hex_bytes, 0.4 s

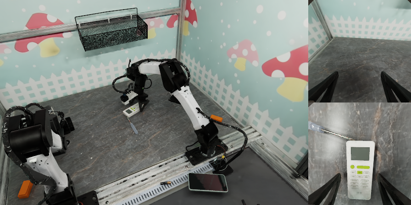R -110 733 880, -18 96 -22, -71 3 70, 81. L -471 664 672, -42 32 85, 89 -4 46, 93. Camera 759, -1 63 78, 100 1 0

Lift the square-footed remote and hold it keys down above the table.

7FA7FA80F80080080022C800800800800800800000
